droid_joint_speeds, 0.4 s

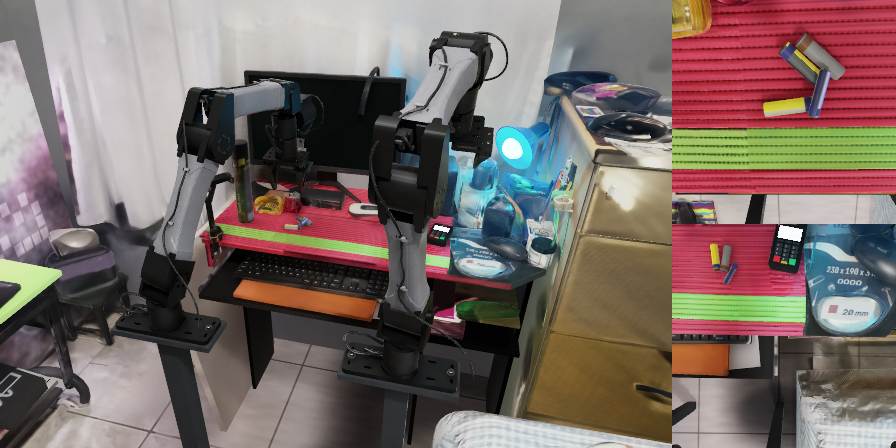R joints -13 77 98 -84 -6 -12, 275 -271 316, 46 1 -89, 1 -100 -1, 92. L joints -16 124 119 -79 -2 -15, 426 121 143, 9 3 -100, -1 -100 -3, 66. Camera -626 -267 669, 84 21 -50, 24 -97 0

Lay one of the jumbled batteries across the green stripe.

[0.00, 0.00, 0.00, 0.00, 0.00, 0.00, 0.00, 0.01, 0.21, 0.12, 0.04, 0.00, 0.01, 0.29]
